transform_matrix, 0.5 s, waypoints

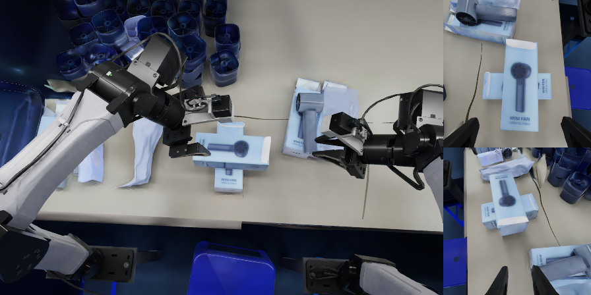R 263 -200 193, 20 76 -62, 97 -26 -1, 29. L 281 40 205, -2 -60 -80, -100 -2 3, 91. Camera 53 -4 802, 31 2 -95, 5 -100 0
right matrix: 0.167 0.966 0.198 0.263 0.597 -0.259 0.759 -0.200 0.784 -0.009 -0.620 0.193; gripper: 0.029
left matrix: 0.036 -0.999 -0.016 0.281 -0.803 -0.019 -0.596 0.040 0.595 0.034 -0.803 0.205; gripper: 0.091

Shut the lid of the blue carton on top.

right matrix: 0.168 0.966 0.198 0.263 0.597 -0.260 0.759 -0.200 0.784 -0.009 -0.621 0.193; gripper: 0.028
left matrix: 0.002 -1.000 -0.011 0.277 -0.783 0.005 -0.622 0.039 0.622 0.010 -0.783 0.220; gripper: 0.092
